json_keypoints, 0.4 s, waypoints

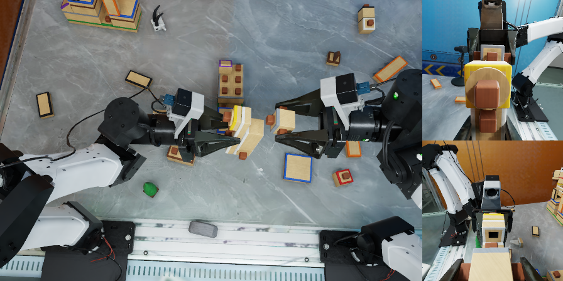R 183 -73 273, 3 99 -10, 99 -4 -10, 54. L 182 6 219, -2 -99 10, -99 3 11, 31. Camera -30 42 792, 32 0 -95, 4 -100 1
{"right": {"points": [178.7, -192.6, 285.0, 145.9, -71.6, 276.8, 219.7, -74.9, 269.5]}, "left": {"points": [185.2, 125.7, 207.7, 157.0, 7.2, 222.3, 208.0, 5.4, 216.7]}}

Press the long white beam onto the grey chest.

{"right": {"points": [181.2, -183.3, 280.3, 168.3, -63.2, 270.7, 201.5, -64.6, 267.2]}, "left": {"points": [185.2, 125.7, 207.7, 172.5, 6.6, 220.7, 192.4, 6.0, 218.5]}}
